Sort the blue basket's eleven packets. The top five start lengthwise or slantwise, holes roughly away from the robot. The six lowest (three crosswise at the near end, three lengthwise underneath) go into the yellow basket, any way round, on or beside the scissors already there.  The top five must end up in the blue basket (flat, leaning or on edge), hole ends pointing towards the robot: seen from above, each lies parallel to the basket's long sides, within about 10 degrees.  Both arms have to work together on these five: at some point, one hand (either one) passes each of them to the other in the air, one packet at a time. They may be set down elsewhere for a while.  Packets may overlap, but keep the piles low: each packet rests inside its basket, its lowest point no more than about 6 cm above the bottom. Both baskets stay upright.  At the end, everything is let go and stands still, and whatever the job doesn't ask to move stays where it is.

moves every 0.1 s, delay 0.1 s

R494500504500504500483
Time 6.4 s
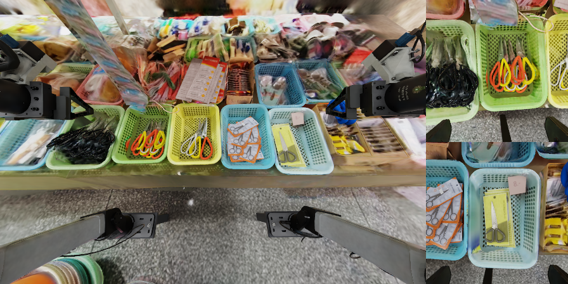C562 R586564305500589546600499501092 L409564305501588547600499500092

R487500508500508500483
R478506515500514499492
R475511520500520498500
R477520521500523498500
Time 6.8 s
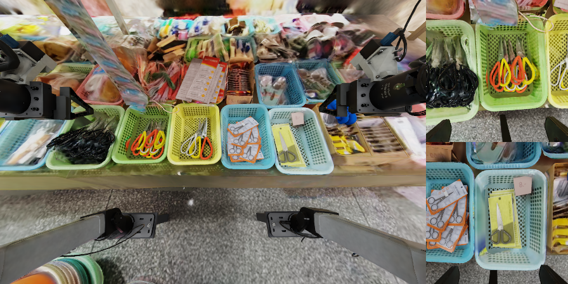C562 R577565309502589545600499496076 L409564305501588547600499500092

R480528519499526498500
R482531518500526498500
R490521512501521498500
R491521512501520498500
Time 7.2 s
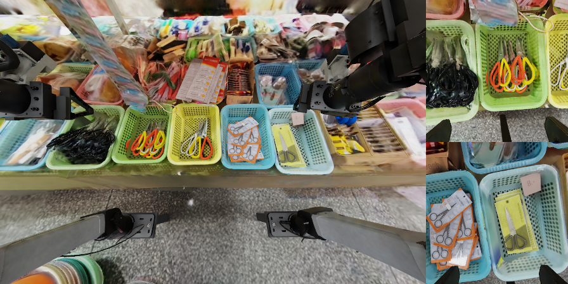C562 R569574315512590541597498478076 L409564305501588547600499500092

R487522515502520498500
R479529518501521498500
R486524513501517498500
R487522513502518498500
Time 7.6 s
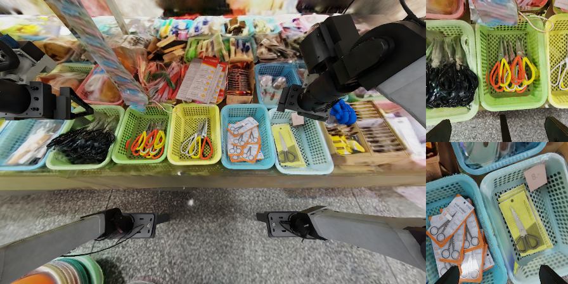C562 R562582319519591538593496463076 L409564305501588547600499500092

R485522515503519497500
R478527519502520497500
R484520516503516498500
R484514519505517499500
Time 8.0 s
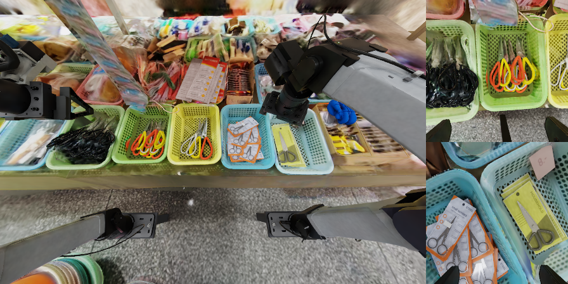C562 R556593322527591530586491450076 L409564305501588547600499500092

R481510521507518499500
R475517524506519498500
R482515517504515498500
R483515516505516498500
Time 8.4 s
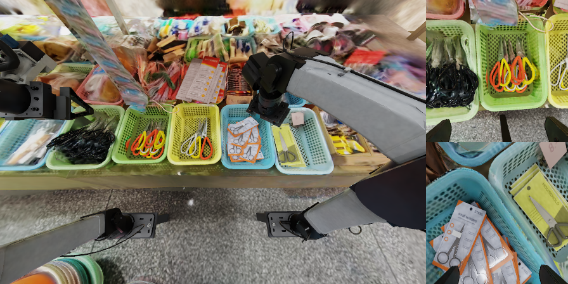C562 R549601328532591527577491437076 L409564305501588547600499500092

R480513519506517499500
R475519521505518498500
R481517517504515498500
R484517514505514498500
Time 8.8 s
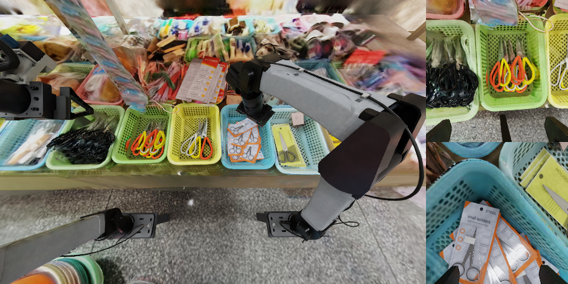C562 R542608332537591521567490426076 L409564305501588547600499500092

R486513514506513499500
R486513514505512499500
R488514511504510498500
R491510509504508498500
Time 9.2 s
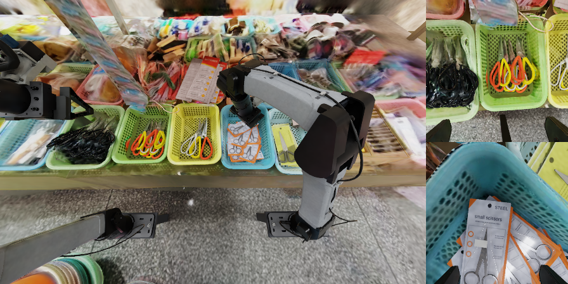C562 R538614335539590518557491419076 L409564305501588547600499500092

R492507508504506498500
R493505508503505498500
R494505507503504498500
R494506506503503498500
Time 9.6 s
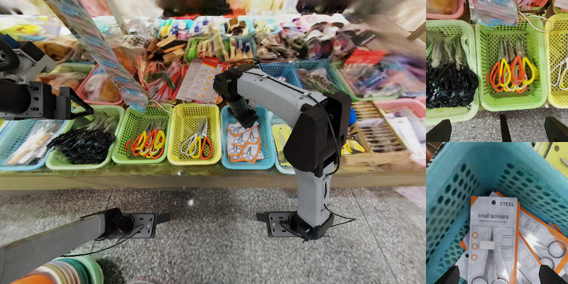C562 R537617336541590516552491415076 L409564305501588547600499500092

R494506506503503498500
R493505507503503498500
R494505506502503498500
R496503505502502498500
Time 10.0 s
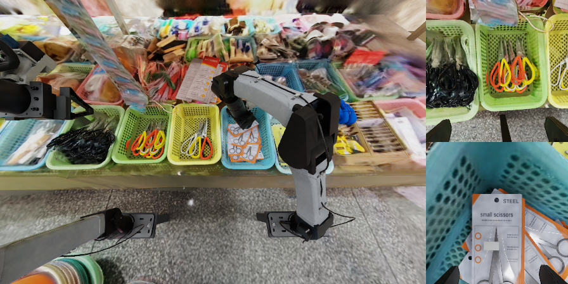C562 R535619337541590514549491414076 L409564305501588547600499500092

R497500504
R497499503
R497498503
R497498503
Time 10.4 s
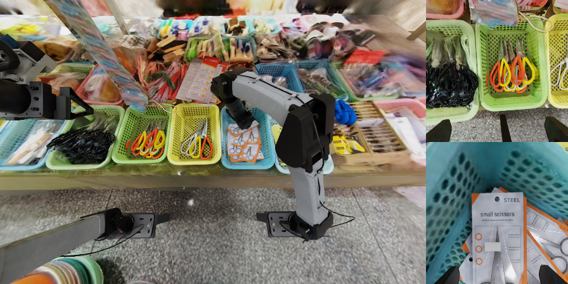C562 R535620337542590514548491413076 L409564305501588547600499500092

R498499503
R500500502
hold
hold
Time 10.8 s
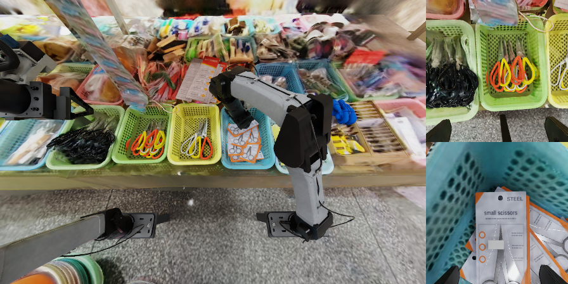C562 R534620338543589516549492413076 L409564305501588547600499500092

hold
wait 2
R500506496497500500500
R499511493495500499500
R499514492494500499500
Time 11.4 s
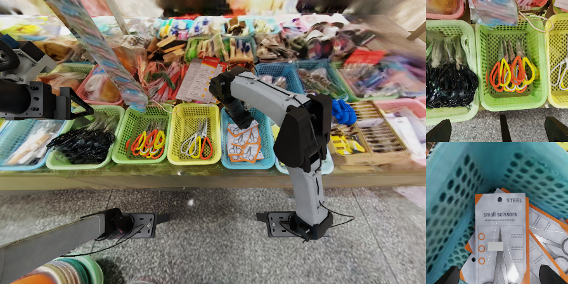C562 R535620337544589514548490413076 L409564305501588547600499500092

R498514494496500500500
R498512496
R498511496
R499514495
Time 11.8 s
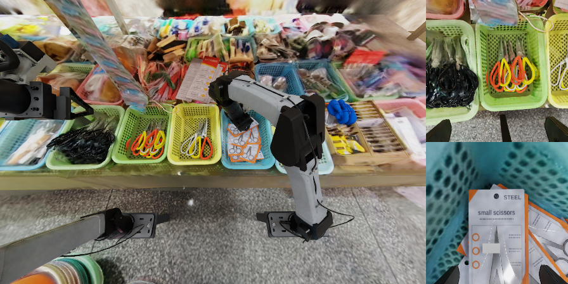C562 R535623337545588513549488413076 L409564305501588547600499500092

R500515495497500501500
R500515497496500501500
R500514497497500500500
R500512497497500501500
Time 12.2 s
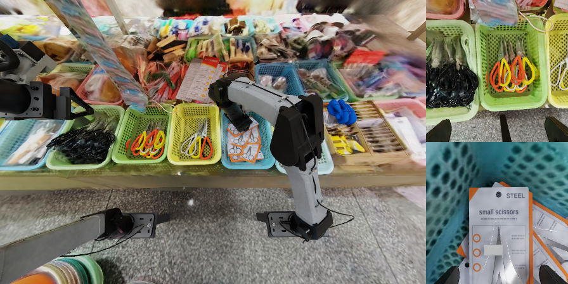C562 R535626337546588512548486414076 L409564305501588547600499500092

R500507497
R500505497
R500505497
R500505497
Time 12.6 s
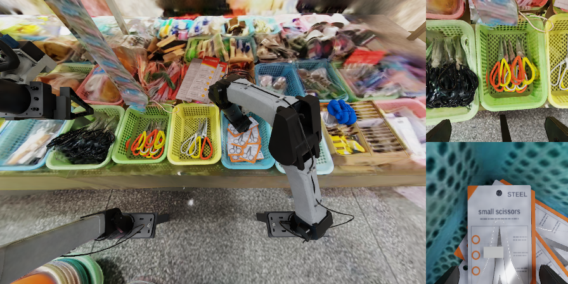C562 R534626337545588512549487414076 L409564305501588547600499500092

R501505496
R501503497
hold
hold
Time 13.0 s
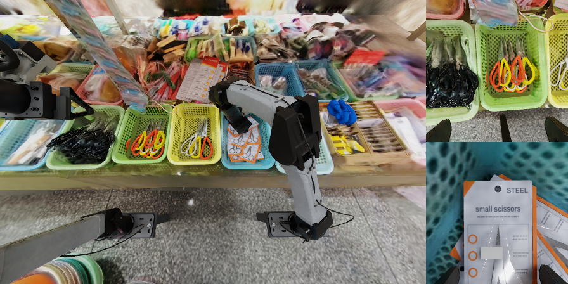C562 R534628336545589510548486414076 L409564305501588547600499500092

hold
R500499499500500500494
R500499499500500500494
R499498500500501501488
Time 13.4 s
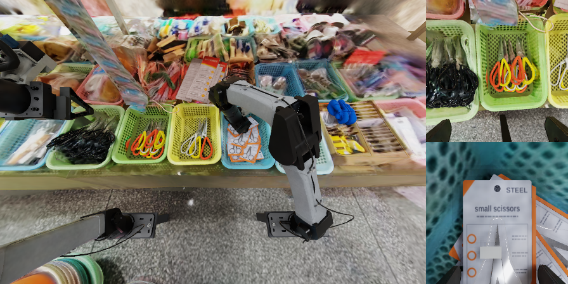C562 R535628336545589510549485414071 L409564305501588547600499500092

R499498501500501501488
R499498501501501501488
R498498501501501501488
R498499501501501501494
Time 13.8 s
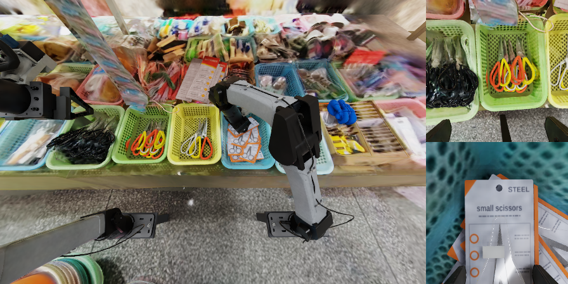C562 R535628336545589510549484414064 L409564305501588547600499500092

R499499501501501501494
R499492500502501501494
R498486498503501502504
R498478497505501503500
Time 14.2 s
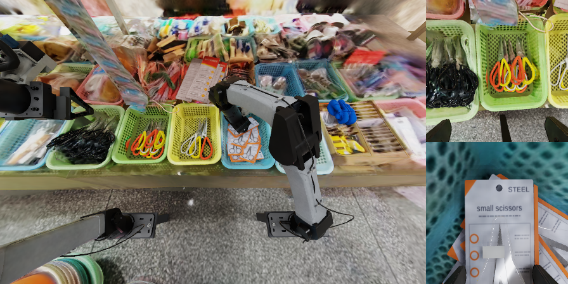C562 R534628336545589510549485414064 L409564305501588547600499500092

R500471496506500503500
R501465496508500502500
R500464497509499501500
R500474497507499500500
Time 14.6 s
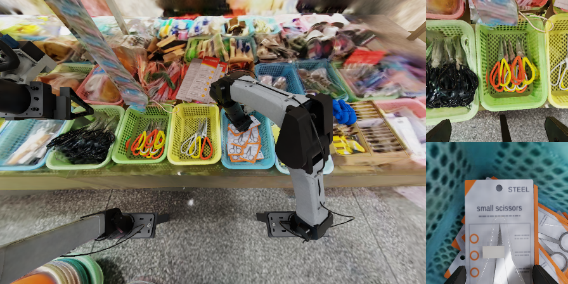C562 R534620334541590513548491412064 L409564305501588547600499500092

R500484498505498499500
R502491499503499498500
R502493500502499497500
R502492500502499497500
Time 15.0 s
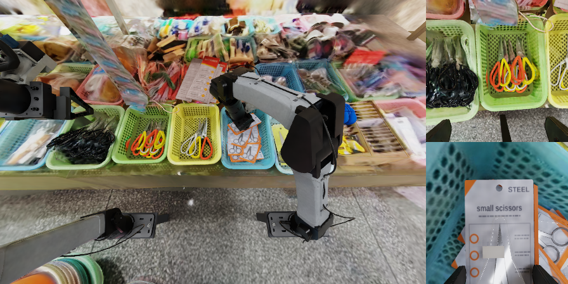C562 R534618334540591515548494412064 L409564305501588547600499500092

R501492500503498498500
R501492501503498498500
R502492500502499498500
R503494501
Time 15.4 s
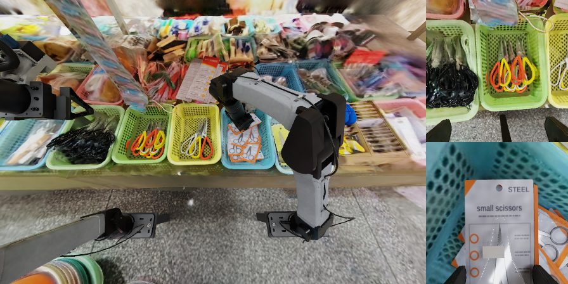C562 R534617334540590517548495413064 L409564305501588547600499500092

R502497502
R501498501
hold
hold
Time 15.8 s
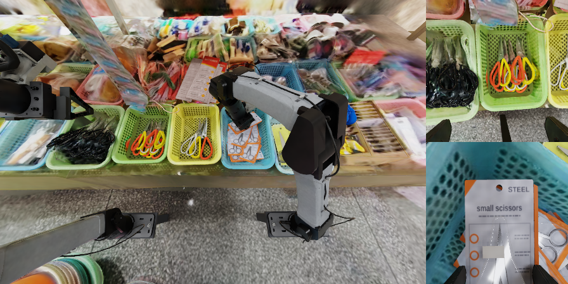C562 R534617334541589518548495413064 L409564305501588547600499500092

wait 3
R505494499500496500500
R510489497500493499500
R518482495499487498500
R524480495499483498500
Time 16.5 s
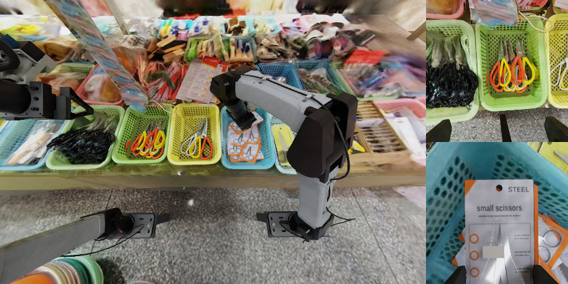C562 R535613333540589521554496416064 L409564305501588547600499500092

R532486492498478497500
R540492491497476496500
R545499489496474494500
R544503488495472493500
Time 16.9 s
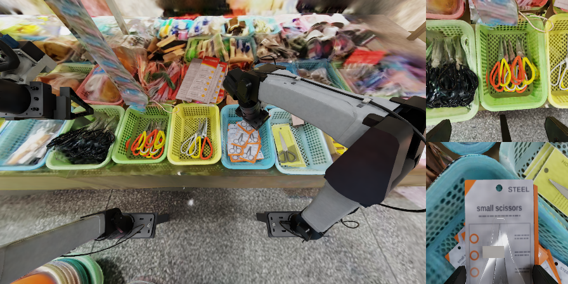C562 R545607330534588532570500429064 L409564305501588547600499500092

R544506486494471492500
R542506486494470493500
R540507486494470494500
R537508486494469495500
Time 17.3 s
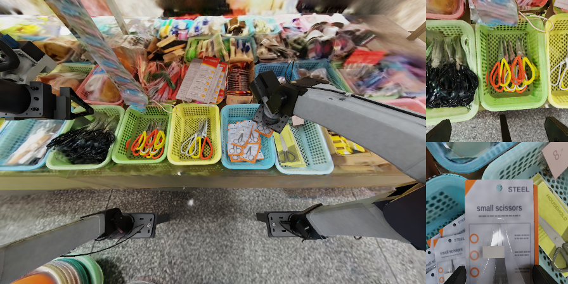C562 R560606326530586542585496448064 L409564305501588547600499500092

R535510485494468496500
R534511485493467496500
R532512486494467497500
R529513487495466497500
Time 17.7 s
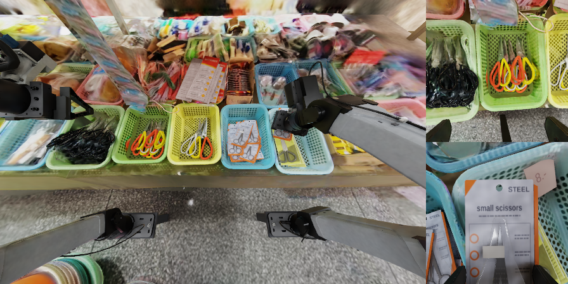C562 R575606322523585548595491471064 L409564305501588547600499500092

R523525489495467498500
R517536491495468499500
R508538492495472501500
R502540492495476502500
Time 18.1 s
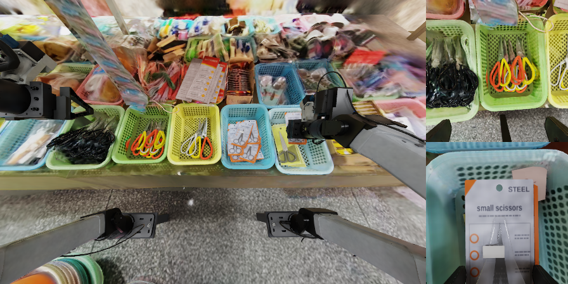C562 R586613319515585551599485495064 L409564305501588547600499500092

R498536496497481503500
R497536496497484503500
R497533496496488504500
R497532495495490504500
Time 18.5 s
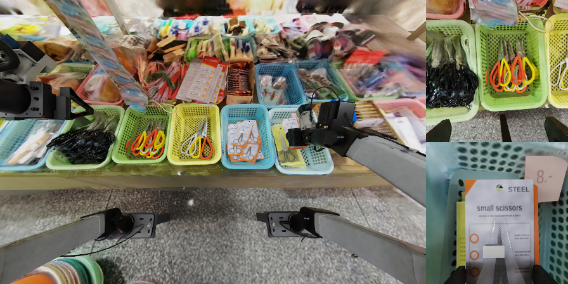C562 R588620318509584554598484508064 L409564305501588547600499500092

R497528496496491504500
R497526496496492504500
R496525496496493505500
R496523496496494505500
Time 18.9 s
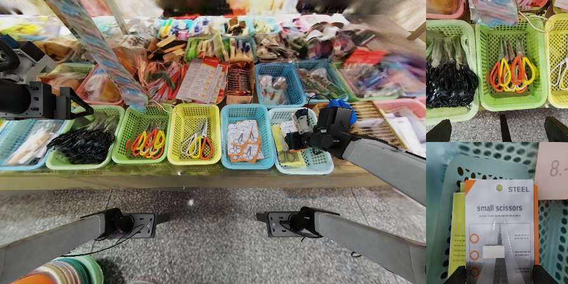C562 R588624318507584554598483514064 L409564305501588547600499500092

R495523496497495505500
R495523497497496505500
R495522496496497505500
R495521496496498505500
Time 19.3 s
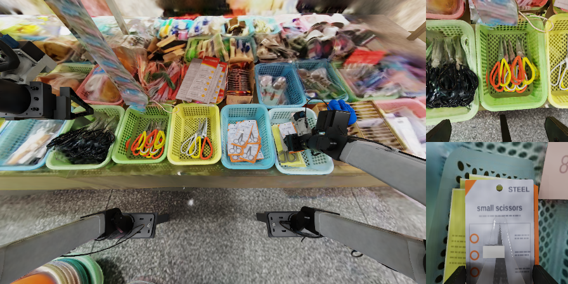C562 R588627318506584554597483516064 L409564305501588547600499500092

R495517496496498505500
R495516496496498505500
R495515496496498505500
R495515496496498505500
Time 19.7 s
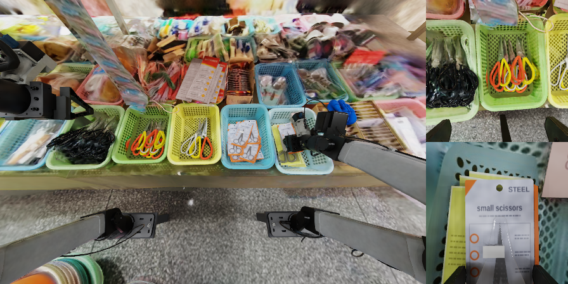C562 R588628318506584554597483516064 L409564305501588547600499500092

R495514496497498505500
R495514496497498505500
R496511497497498504500
R497506499499499503500
R498502501
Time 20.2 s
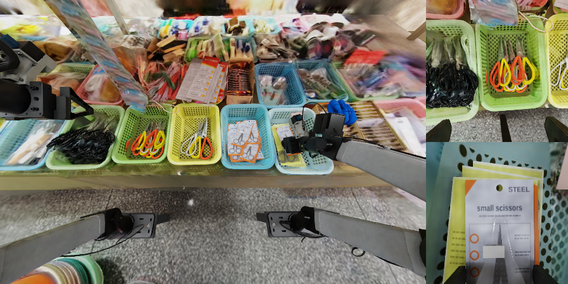C562 R587631317502586551598487518064 L409564305501588547600499500092

hold
hold
hold
hold
R500501499499500500514
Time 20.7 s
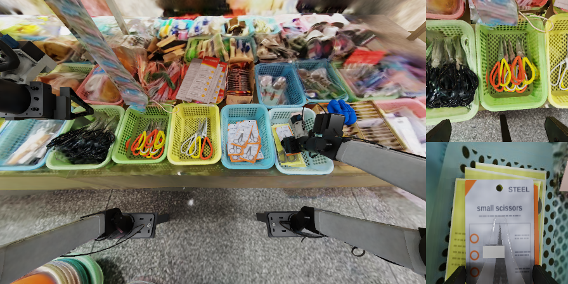C562 R587631317501586552598488518064 L409564305501588547600499500092

R500501499499500500512
R501500499500500500507
hold
hold
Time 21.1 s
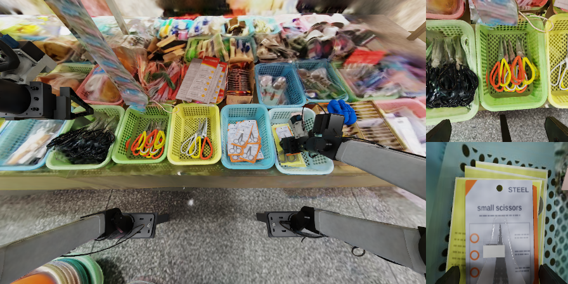C562 R587631317501586551598488518075 L409564305501588547600499500092

hold
R500494500502500499500
R500489501504500499500
R500480501507500498500
R500471502511500498500
R491463503507505498500
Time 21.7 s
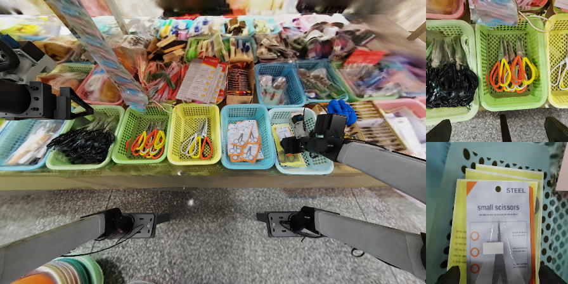C562 R587628317502583556598486517075 L409564305501588547600499500092

R482460504501509498500
R472449509497516499500
R469433520500522497500
R469439522503524497500
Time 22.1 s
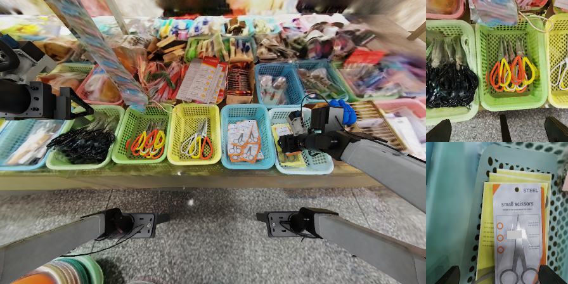C562 R576617314504589546598488514075 L409564305501588547600499500092

R470455521505524498500
R471472515502523498500
R482481511502518498500
R479482514504516499500
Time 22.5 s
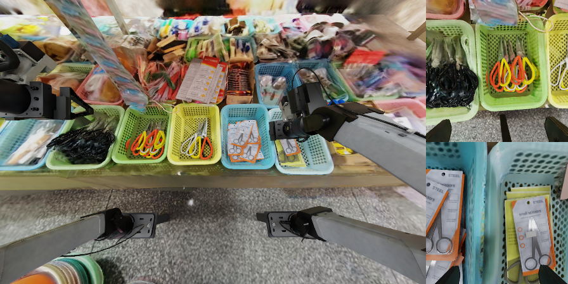C562 R565608318513590543599487498075 L409564305501588547600499500092

R473485513504514499500
R462487515503513499500
R472488513504511499500
R473492513504513499500
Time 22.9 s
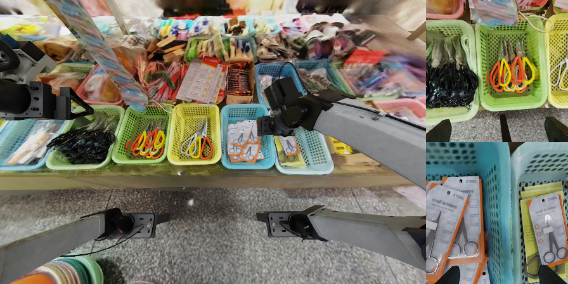C562 R554608320516591539599486490075 L409564305501588547600499500092

R470496512503514499500
R461500514502515499500
R472498512503513500500
R478502511504513500500
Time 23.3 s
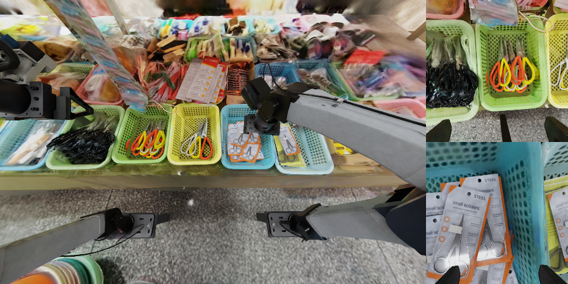C562 R543611321520592533597485481075 L409564305501588547600499500092

R483504510504513500500
R482508510503512500500
R484508508503510499500
R488502508503508499500
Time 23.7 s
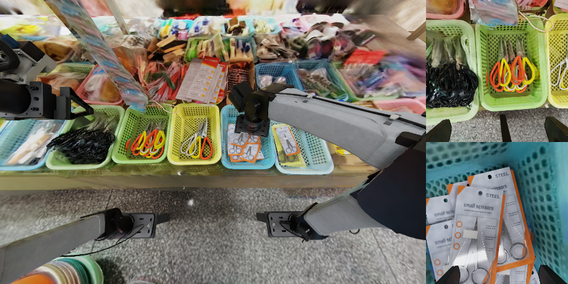C562 R539616322523593529595486471075 L409564305501588547600499500092

R489499508504507499500
R490498508504506499500
R490499507504505499500
R490499507503504499500
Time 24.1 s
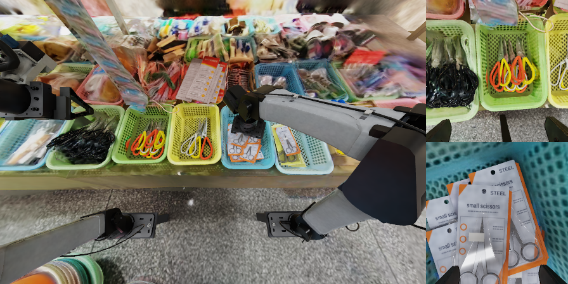C562 R537619323524593527593486466075 L409564305501588547600499500092

R490499507503504499500
R490499507503503499500
R490499506503503499500
R491496505503502499500
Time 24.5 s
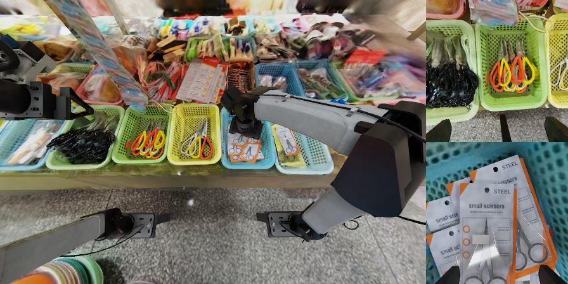C562 R536621323525593526592486463075 L409564305501588547600499500092

R493494505503501499500
R494493506504501499500
R494493506503500499500
R494493505503500499500
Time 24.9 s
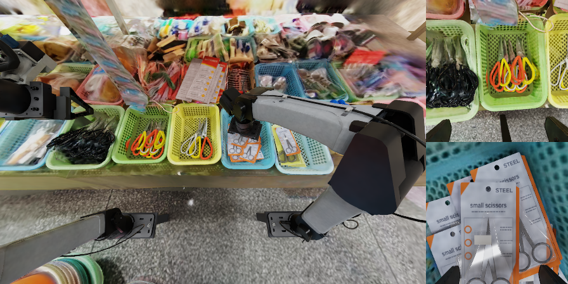C562 R535621323525594526591486462075 L409564305501588547600499500092

R494493505503500499500
R496495504503500499500
R499496503
R501498502
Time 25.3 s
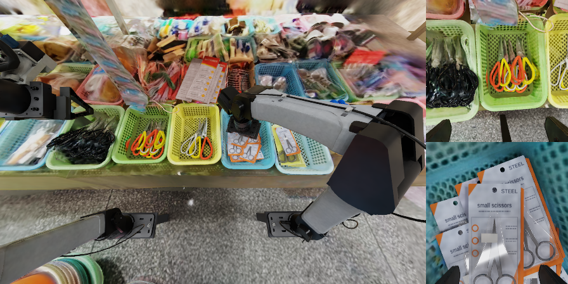C562 R533620324524593527592487462075 L409564305501588547600499500092

R501499502
hold
hold
hold
